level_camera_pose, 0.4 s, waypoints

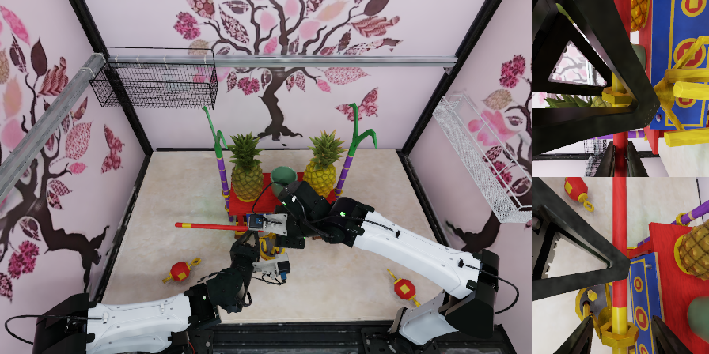R 24 642 346, -53 79 33, 4 -36 93, 54. L -29 643 339, 26 1 97, -3 100 0, 11. Camera 880, 0 77 63, 100 0 0
R506660336447579533504464593054 L493661335526501597497600500011

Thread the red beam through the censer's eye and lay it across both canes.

R507660336448579533504464593054 L493661335526501597498600500000
